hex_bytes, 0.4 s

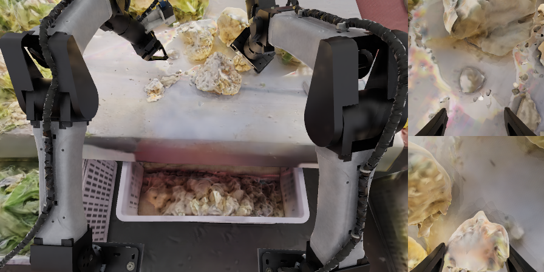R 130 525 501, -3 87 49, 72 36 -59, 68. L -132 519 526, 48 84 26, 48 -1 -87, 68. Camera 570, 0 91 42, 100 0 0

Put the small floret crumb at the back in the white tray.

7ED7FD8048037E87FD54A8017FD7F67F57FC7FE48B
